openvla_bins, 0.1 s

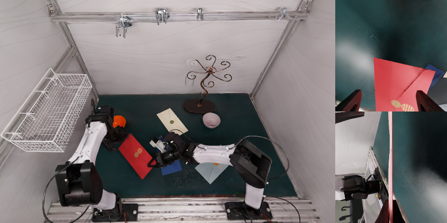R -83 261 799, -85 46 27, 41 24 88, 3. L -239 161 835, 12 51 85, 71 -65 28, 73. Camera 883, -1 -64 -77

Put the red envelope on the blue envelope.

128 128 128 128 128 128 0 128 129 128 127 128 128 209
